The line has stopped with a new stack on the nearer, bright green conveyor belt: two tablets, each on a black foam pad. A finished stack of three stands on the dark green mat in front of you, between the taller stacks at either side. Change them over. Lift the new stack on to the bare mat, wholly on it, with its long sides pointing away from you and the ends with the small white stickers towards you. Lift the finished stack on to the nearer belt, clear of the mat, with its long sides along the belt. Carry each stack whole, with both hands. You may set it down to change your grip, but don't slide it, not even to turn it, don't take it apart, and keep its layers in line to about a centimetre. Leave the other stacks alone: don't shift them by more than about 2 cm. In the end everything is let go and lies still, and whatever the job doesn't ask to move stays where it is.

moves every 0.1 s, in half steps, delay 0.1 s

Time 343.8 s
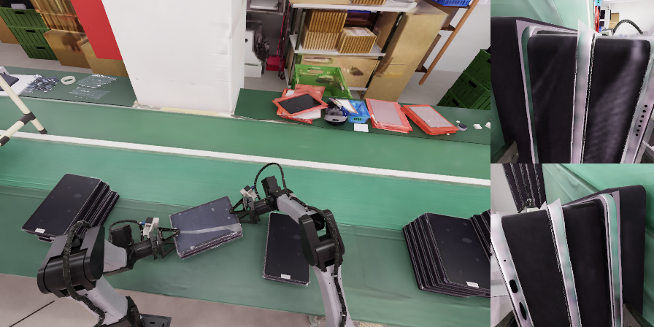C549 R498708359407534485533594509079 L444708336586520548520402504092

R500494504
R500494504
R500494504
R498494504
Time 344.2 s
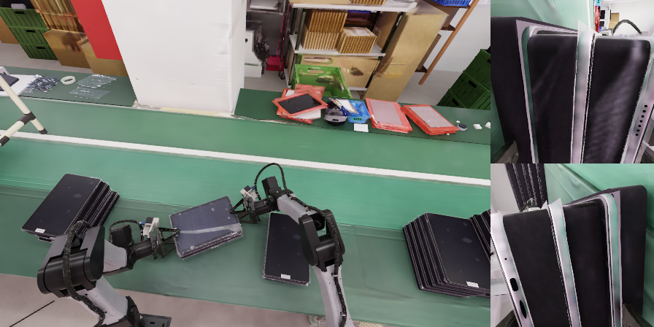C549 R498708359407533485532594509079 L444708336586520548520402504092

R498494504
R498494504
R499496492494500501500 L494500501500498500500
R500496482486498502500 L488500501498494500500
R500496482486498502500 L488500501498494500500
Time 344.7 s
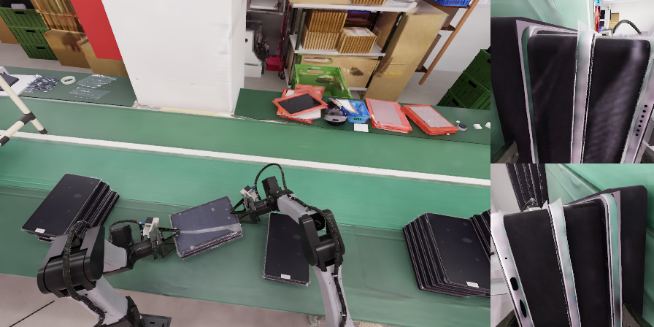C549 R498708359407532485531595509078 L444708336586520548520402504092

R500496482486498500500 L490500501
R497486488492498503500 L500490500504502498500
R495476493498498504500 L506478497509508495500
R495476493 L506478497511506495500
R495478493 L504478500509506495500
